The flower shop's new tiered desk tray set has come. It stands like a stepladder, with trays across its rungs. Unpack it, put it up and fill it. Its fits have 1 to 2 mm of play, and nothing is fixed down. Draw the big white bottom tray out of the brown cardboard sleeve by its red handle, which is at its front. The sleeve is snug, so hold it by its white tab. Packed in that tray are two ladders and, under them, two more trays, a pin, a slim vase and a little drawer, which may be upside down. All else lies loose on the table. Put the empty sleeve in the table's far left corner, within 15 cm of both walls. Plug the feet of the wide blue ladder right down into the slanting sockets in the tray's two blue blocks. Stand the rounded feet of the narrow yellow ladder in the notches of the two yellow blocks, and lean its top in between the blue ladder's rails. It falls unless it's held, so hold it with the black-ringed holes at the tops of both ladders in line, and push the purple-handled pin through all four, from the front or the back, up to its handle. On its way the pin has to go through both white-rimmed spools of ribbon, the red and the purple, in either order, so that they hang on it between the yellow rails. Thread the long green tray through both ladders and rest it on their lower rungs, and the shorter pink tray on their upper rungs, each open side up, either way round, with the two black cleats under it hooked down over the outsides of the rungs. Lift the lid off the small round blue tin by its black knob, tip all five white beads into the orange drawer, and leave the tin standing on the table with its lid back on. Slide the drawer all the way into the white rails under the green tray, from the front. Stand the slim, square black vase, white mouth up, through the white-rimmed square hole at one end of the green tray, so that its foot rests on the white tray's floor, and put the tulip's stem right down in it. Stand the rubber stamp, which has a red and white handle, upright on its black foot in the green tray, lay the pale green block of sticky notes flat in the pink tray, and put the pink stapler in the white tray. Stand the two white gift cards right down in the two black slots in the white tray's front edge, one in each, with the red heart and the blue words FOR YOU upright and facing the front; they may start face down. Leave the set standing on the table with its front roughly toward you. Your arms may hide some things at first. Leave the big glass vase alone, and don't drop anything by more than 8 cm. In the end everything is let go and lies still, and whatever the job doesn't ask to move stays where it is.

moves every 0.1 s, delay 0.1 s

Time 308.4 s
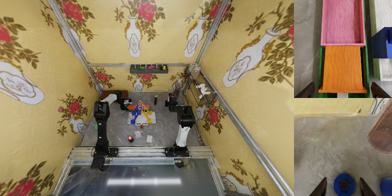C549 R560710409496564577600506501050 L444714391554584503504501400064

R470468484485496520538 L500500500500500500460
R466459482485495522538 L500500500500500500460
R464459479484495523520 L500491499501500500460
R464463475481495524500 L500483498503500500460
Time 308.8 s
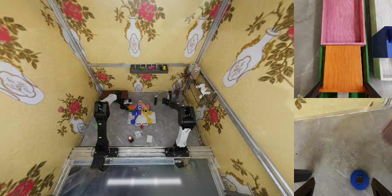C549 R553699409482568571597522503088 L444714391554584503504501400063

R464467472479495524500 L501472499505500499490
R463467471479495524500 L502461500507501499490
R462465470479495524500 L505453503511502496490
R462464470479495524500 L508449506514503493490
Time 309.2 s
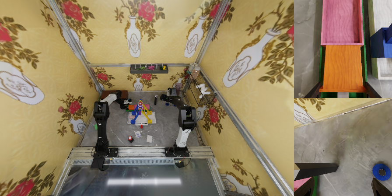C549 R544689406465572560590544501088 L444711391554584504504503400063

R462463471479494525500 L513446507517504489490
R462465471479494525500 L517446505520505485490
R462470470478494525500 L520444504522507482490
R461475470476494524500 L522440504524508481490
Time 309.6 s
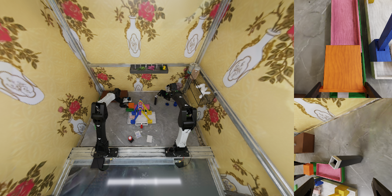C549 R534675403446568550578563499088 L446702391561578512501514401063

R461476471475494524500 L525436507526509479490
R462473472476494524500 L527435505527509479490
R463471472476493524500 L527434504527510479490
R464469473477493524500 L527434503528510479490
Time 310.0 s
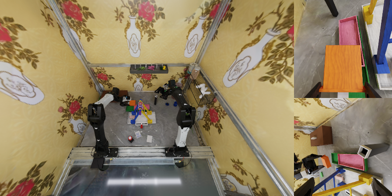C549 R523665399430562536563577490088 L452690392574564521499533406063

R464468474477493524500 L526432503528510478490
R464467473476493524500 L526431502528510478490
R464466474476492524500 L526429501528510478490
R465464475476492524500 L527428498528511478490
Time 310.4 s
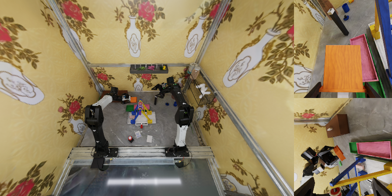C549 R513655396416550523546587481088 L457678394585545528501553415063

R466463476477492524500 L528427495528512478490
R467462477477491523500 L528425493528512478490
R470463479479491521500 L528425490528513479490
R472463482481491520500 L527424487528513479490
